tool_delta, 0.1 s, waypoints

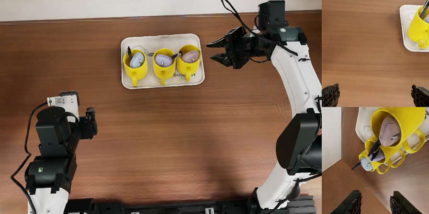R 155 688 435, -70 65 31, 34 67 -65, 28. L -233 702 249, -4 63 78, 100 0 6, 69. Camera 907, 0 94 35, 100 1 0

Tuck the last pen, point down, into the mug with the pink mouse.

done
